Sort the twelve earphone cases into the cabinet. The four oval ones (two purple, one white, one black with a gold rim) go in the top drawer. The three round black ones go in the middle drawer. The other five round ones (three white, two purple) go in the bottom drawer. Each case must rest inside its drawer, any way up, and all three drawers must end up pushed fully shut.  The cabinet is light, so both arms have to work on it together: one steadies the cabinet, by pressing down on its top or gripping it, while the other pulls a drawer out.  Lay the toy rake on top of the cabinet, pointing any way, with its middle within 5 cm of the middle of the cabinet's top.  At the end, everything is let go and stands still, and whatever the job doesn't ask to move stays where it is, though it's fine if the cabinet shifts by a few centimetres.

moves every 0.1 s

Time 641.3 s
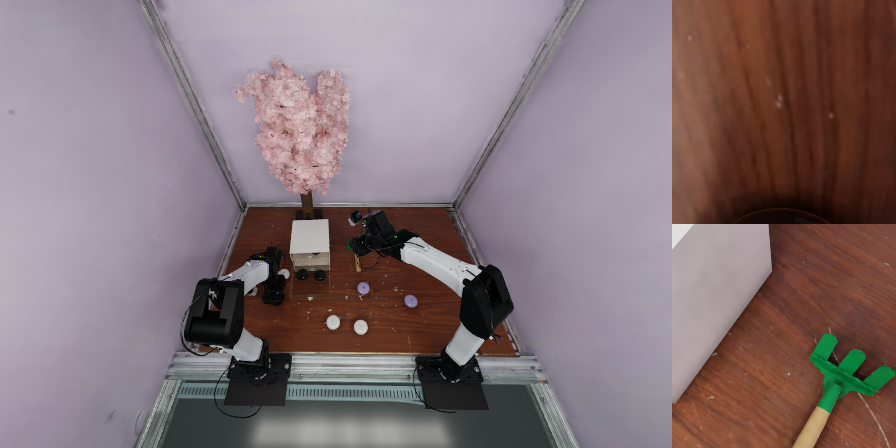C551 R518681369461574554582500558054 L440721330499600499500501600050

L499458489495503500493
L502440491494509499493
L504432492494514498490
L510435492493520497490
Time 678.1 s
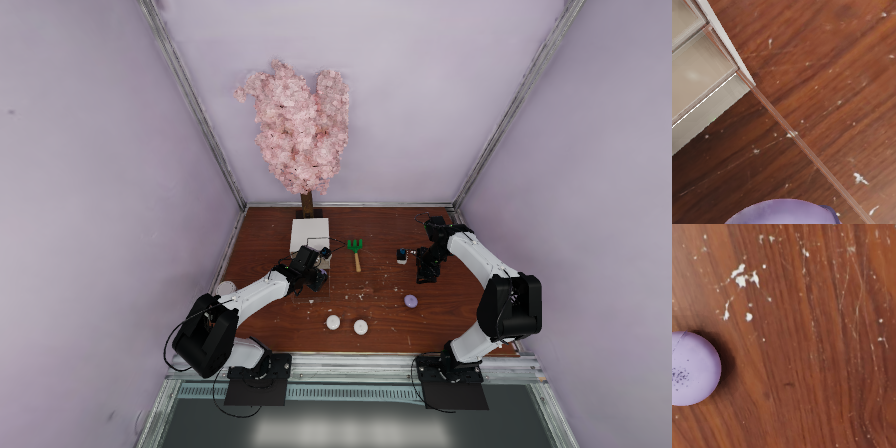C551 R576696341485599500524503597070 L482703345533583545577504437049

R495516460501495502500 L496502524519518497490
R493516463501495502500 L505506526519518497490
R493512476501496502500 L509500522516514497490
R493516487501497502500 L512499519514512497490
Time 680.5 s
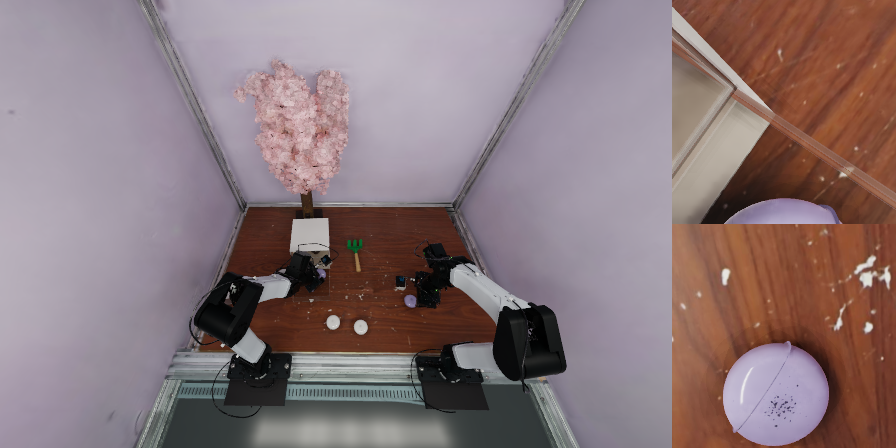C551 R574708326484599505518498598070 L482717353543575550560518422049

R498505497 L506496500501502497490
R498504498 L506496500501502497490
R498503499 L506496500501502498490
R498503498 L505496501
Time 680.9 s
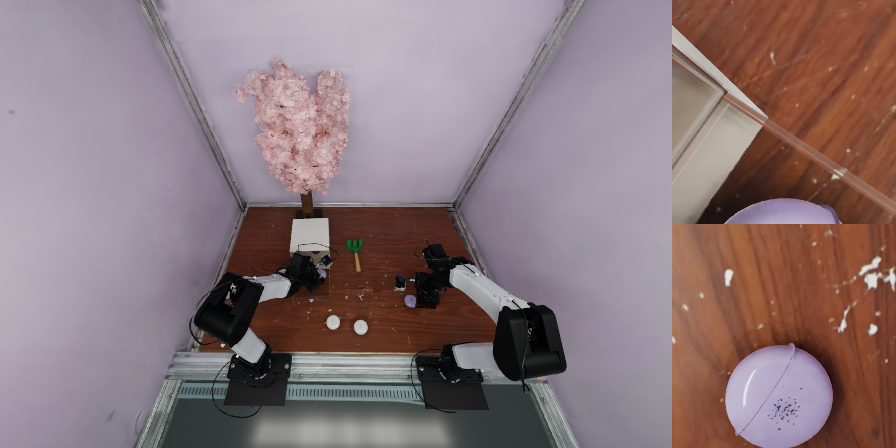C551 R574708326484599505518498598070 L483717352544575549559517421049

R498503499 L504497501
R498503498 L503497502
R498503499 L503497502
R499503498 L503496502
R499503499 L503496502
R499503498 L503496502
R499503498 L503497502
R499503498 L503496502
R499503499 L502497502
R499503499 L502497502
R496516499 L502497502502500499514
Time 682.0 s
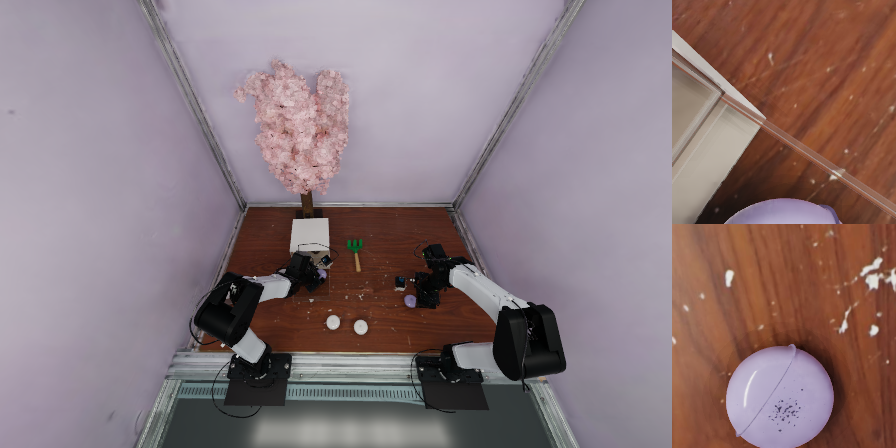C551 R574709326484599505518498598070 L483717352544575549559517421050

R494528501 L502496502502500499506
R493531500 L497485494499500500500
R494525503 L491475485497500501500
R494515507503501501500 L488467480495501502500
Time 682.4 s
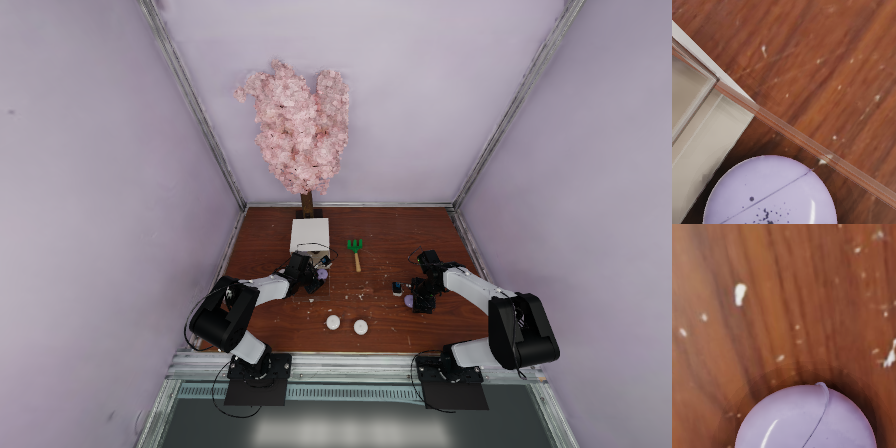C551 R572717324484599502518501598070 L482714350544576548559516421055

R495511507503501501500 L493462475495501506500
R496511505 L498466471493501511500
R497509503 L499478475494500511500
R498506502 L505485471493501513500
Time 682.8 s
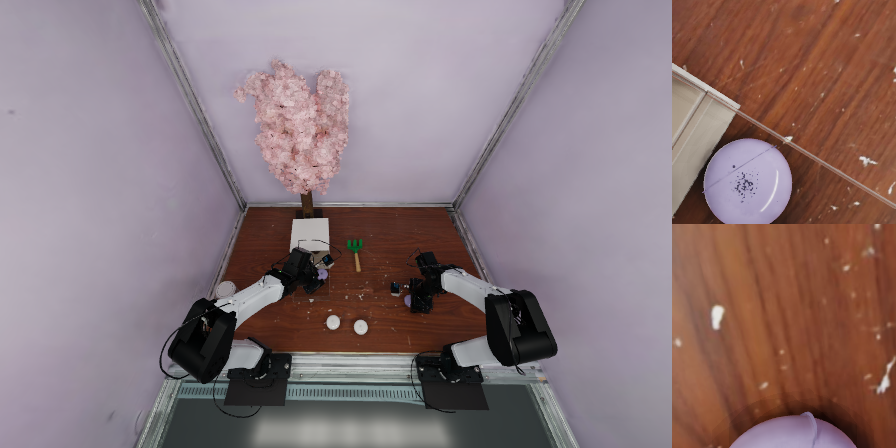C551 R571720326484599504518499598070 L483704343542580544554517418055

R499504502 L508491468492499514500
R499503501 L514488467493499514500
R499503500 L517485469494499513500
R499503499 L516487470494498513500
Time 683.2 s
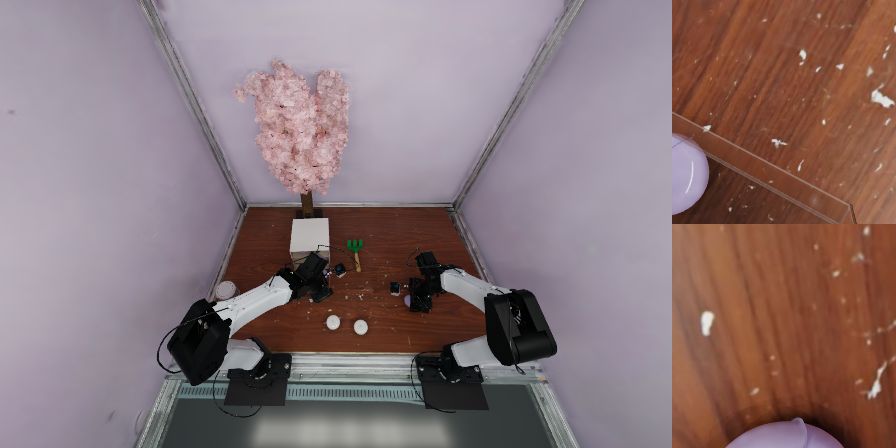C551 R571720326484599505518498598070 L491701332535587535546517413055

R500503499 L518489470493499513500
R500503498 L508495479495497510500
R500503498 L508497479494497511500
R500503498 L512497476494498512500
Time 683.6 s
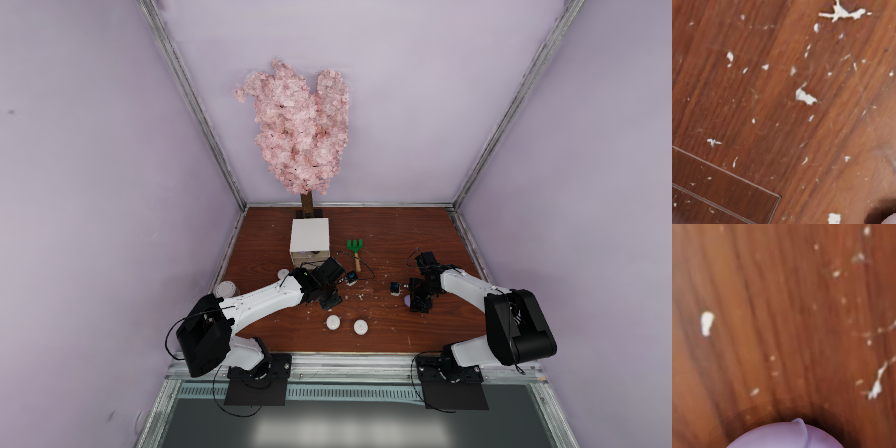C551 R571720326484599505518498598070 L498700324527592528541515410055

R500502499 L520494474494501513500
R500502499 L523495471494502513500
R499502499 L520496472493502514500
R499502499 L519497472493502514500
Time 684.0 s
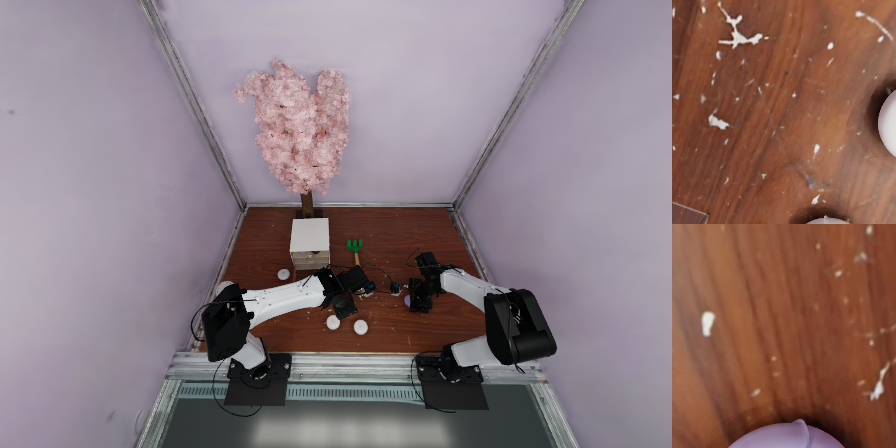C551 R571720326484599505518498598070 L509700314519596519532512406055

R500502499 L520499473493502513500
L519501473493503512500
L518501475494503510500
L513500479495502508500
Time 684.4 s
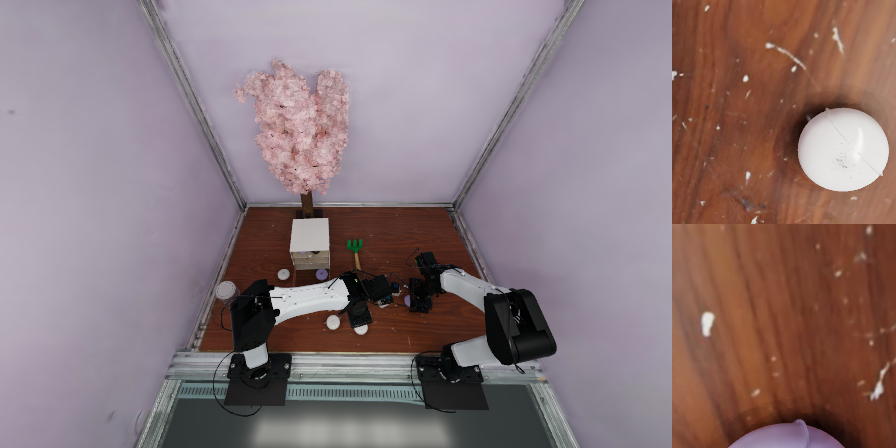C551 R571720326484599505518498598070 L518701306511599512524509403055

R500502499 L505505485495502507500
L500509490495502507500
L498511493495502507500
L499510493496502506500
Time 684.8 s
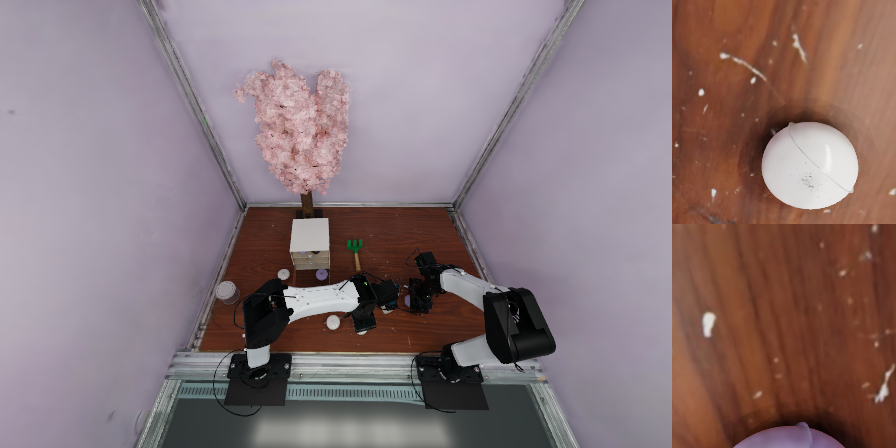C551 R571721326484599504518499598070 L520705304507600506522505403055

L500506494497503505500
L500504495497503504500
L500503495497504504500
L499503495497504504500
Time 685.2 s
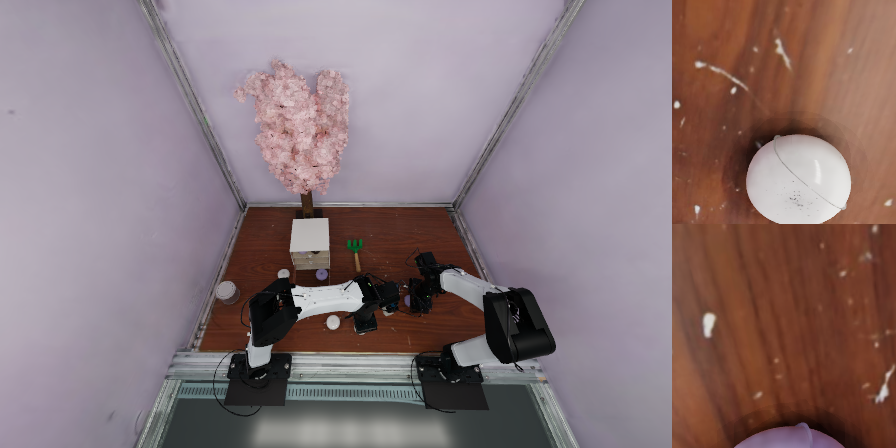C551 R571721326484599504518499598070 L521708303504600503520502402055

L499504495498504504500
L498501496499503504500
L498499497499502503500
L498497497500502503500
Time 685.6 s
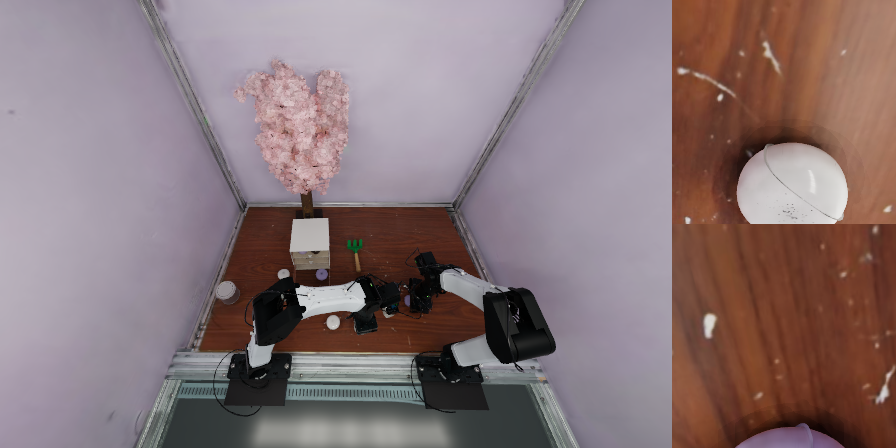C551 R571721326484599504518499598070 L521710302503600501518500402055

L498496497
L497496498
L497496498
L496497497
L496497498
L496497498
L496497497
L496497497
L496497497
L496497498
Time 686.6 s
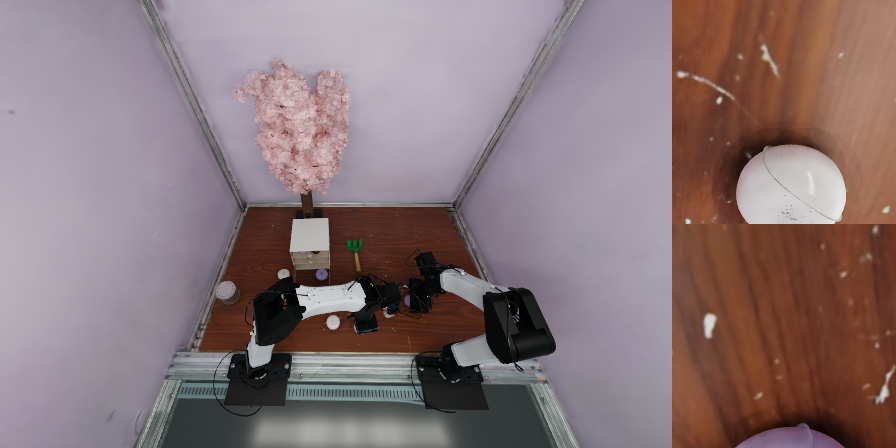C551 R571721326484599504518499598070 L521710302503600501518500402055

L496497498
L497497498
L497498499
L497498499
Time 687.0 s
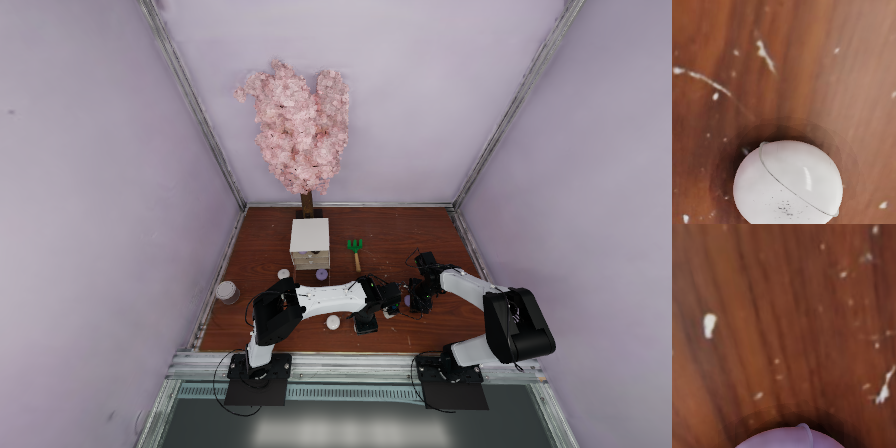C551 R571721326484599504518499598070 L521710302502600501517500402055

L497498499
L497498499
L497498499
L498498499
L498498500
L498499501
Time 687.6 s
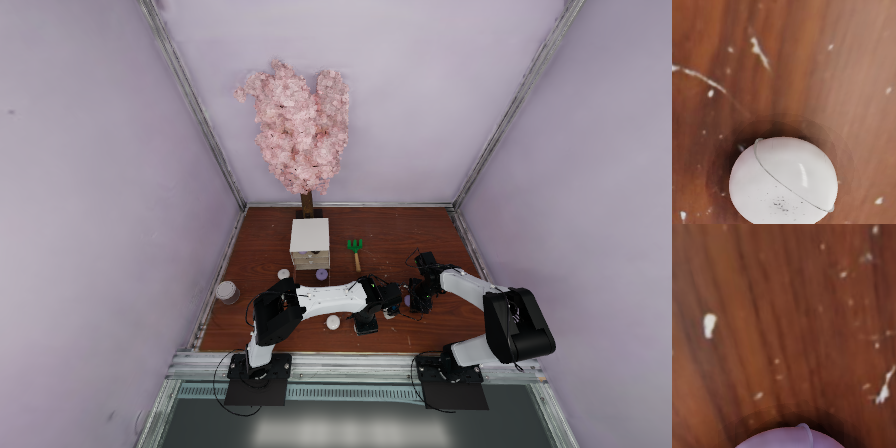C551 R571721326484599504518499598070 L521709301502600500517500401055

L498499501
L498499501
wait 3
L500509501500500500515
L500517501500500500515
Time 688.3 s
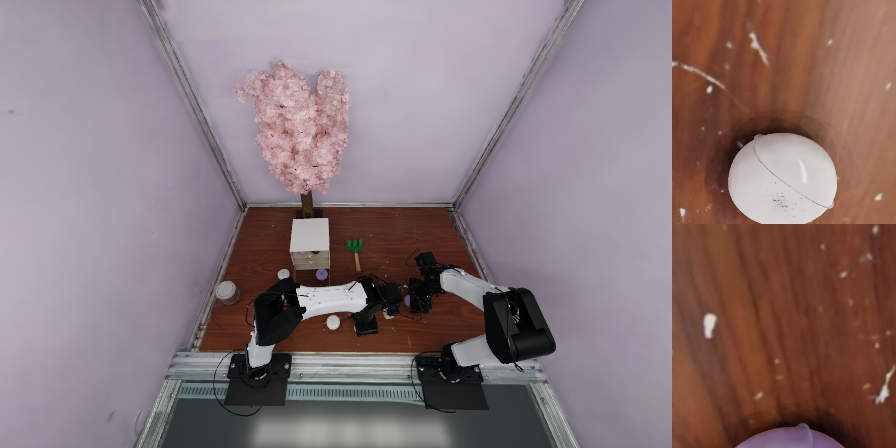C551 R571721326484599504518499598070 L521709301501600500517500401065

L500522501500500500509
L499520501
L500517501
L501515501
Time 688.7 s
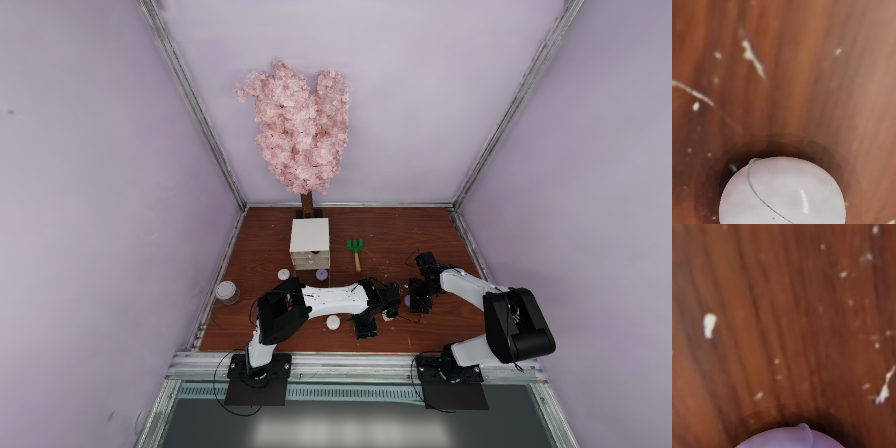C551 R571721326484599504518499598070 L521714301500600500517500401070

L500515501
L499514500
L499514500
L499513500
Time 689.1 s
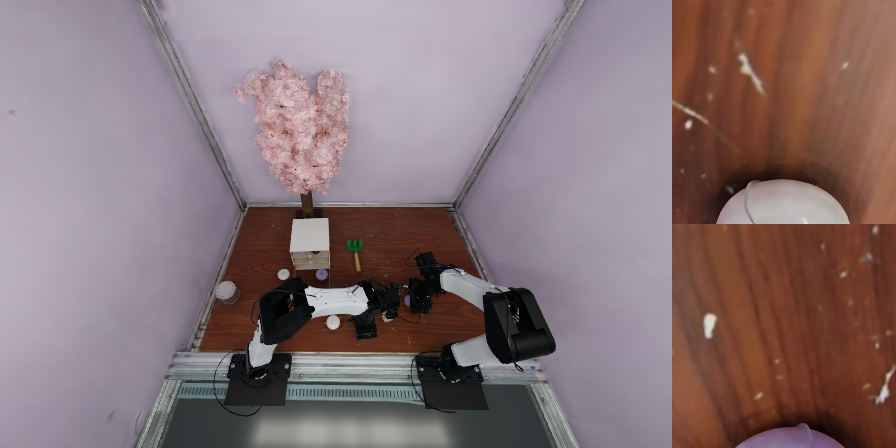C551 R571721326484599504518499598070 L521717301501600500517500401070

L499512500
L498512500
L498511500
L498509500
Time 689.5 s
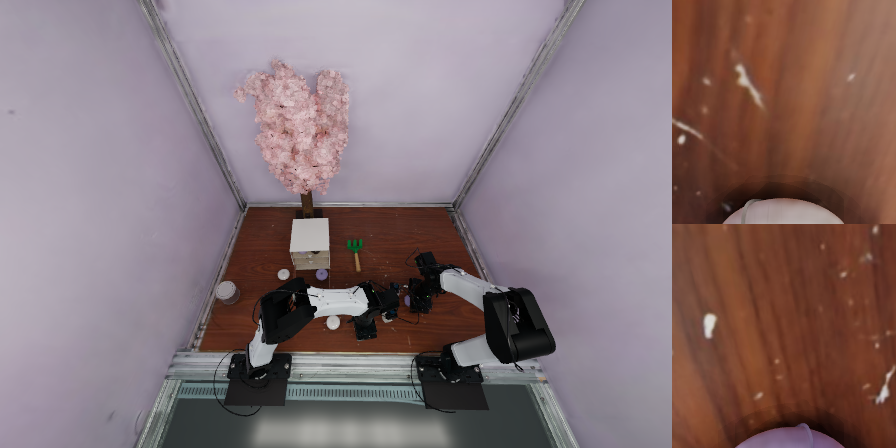C551 R571721326484599504518499598070 L521719301501600500517500401070

L498507500
L498506500
L497506500
L497506500
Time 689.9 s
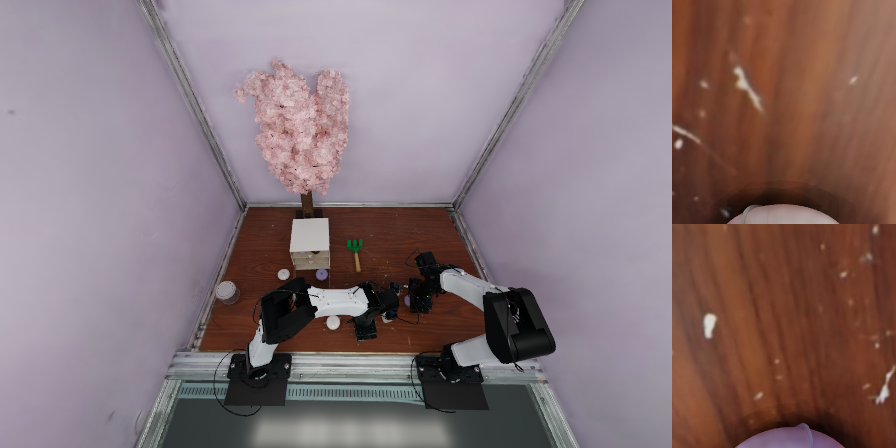C551 R571721326484599504518499598070 L521720301501600500517500401070

L497505500
L498504500
L498503500
L498503500
L498503500
L498503500
L498503500
L498503500
L498503500
L498503500
L498503500
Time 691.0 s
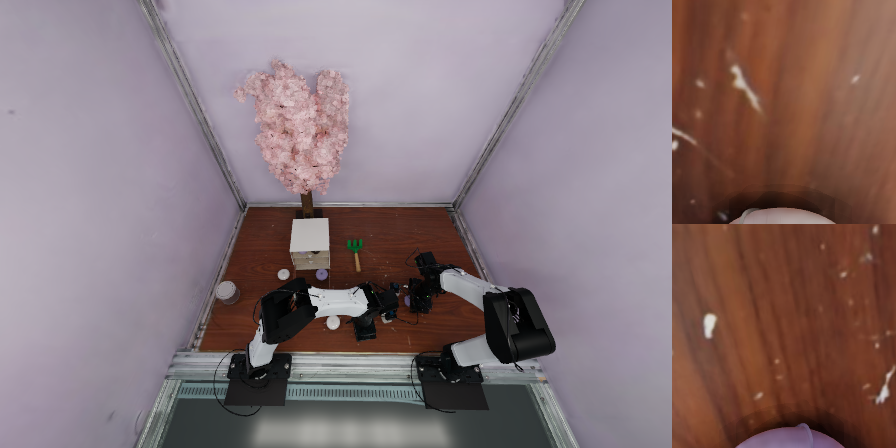C551 R571721326484599504518499598070 L521720301501600500517500401070

L499502500
hold
hold
L499501500500499500493
L499501500500499500493
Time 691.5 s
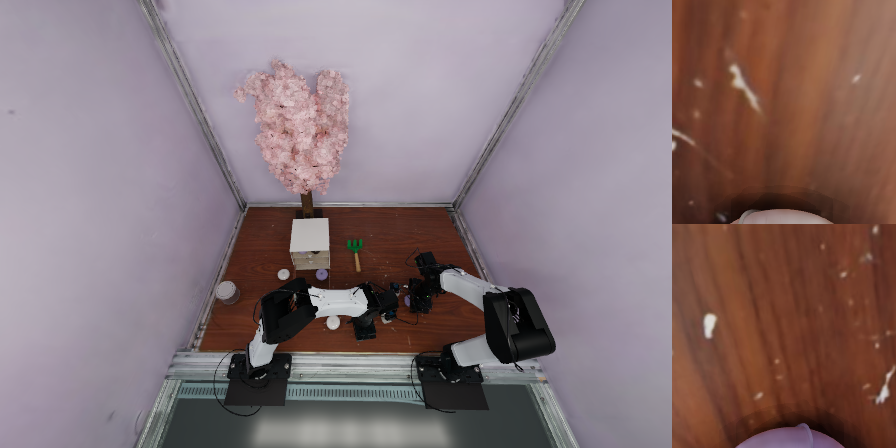C551 R571721326484599504518499598070 L521720301501600500517500401065

L499501500500500500486
L499500500500499500486
L499500500500499500486
L499500500500499500486
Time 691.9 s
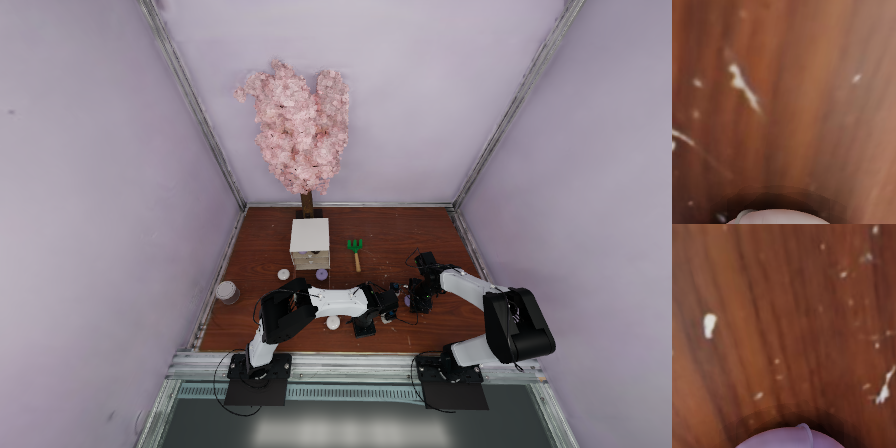C551 R571721326484599504518499598070 L521721301501600500517500401048

L499500500500500500486
L500500500500499500486
L491481507500499501493
L483463514500500501493
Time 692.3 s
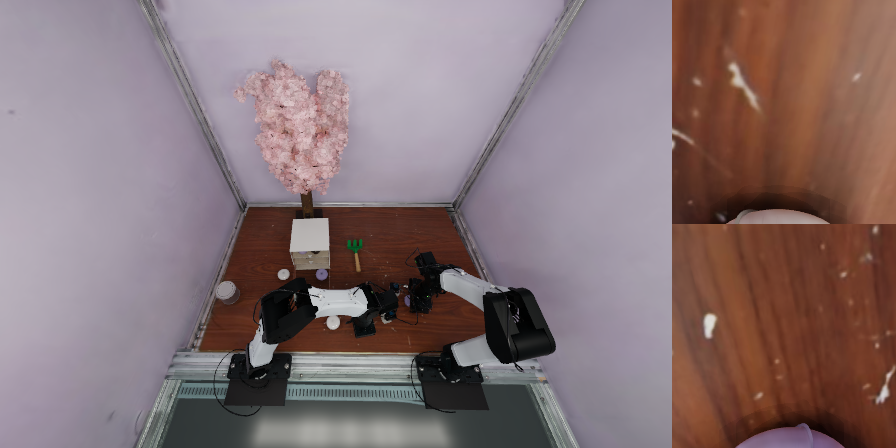C551 R571721326484599504518499598070 L520720301500600500516500401047

L475457522500500500493
L472454530
L471459531502501497490
L479472520
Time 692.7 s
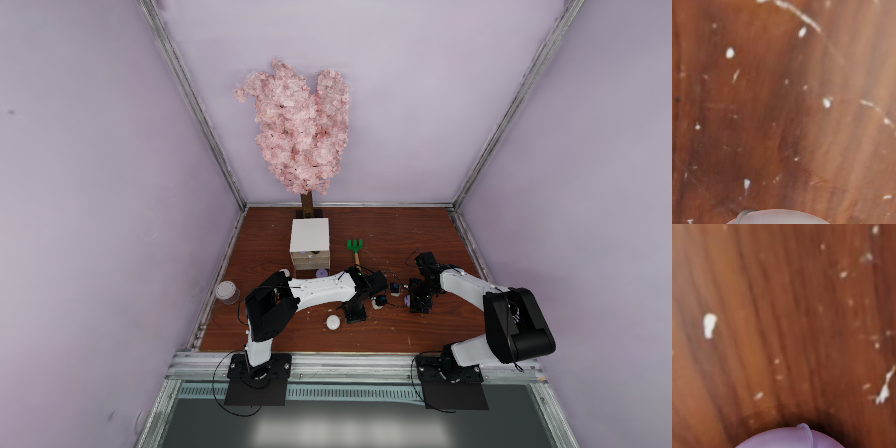C551 R571721326484599504518499598070 L512710310500600500519500402047

L477478518502502499490
L473479520503502499490
L466476526505500499490
L472479520504500499490
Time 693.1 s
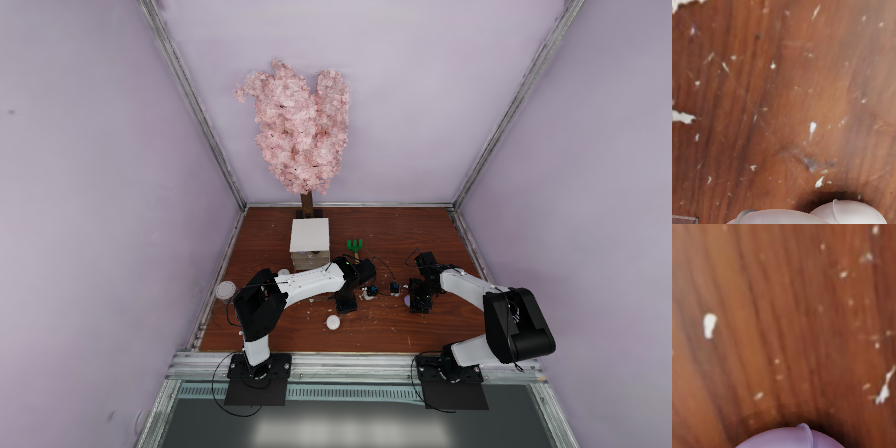C551 R571721326484599504518499598070 L505706317501600502520502402047

L471482520506501500490
L469485520507502500490
L463485525509501500490
L472484522508501499490
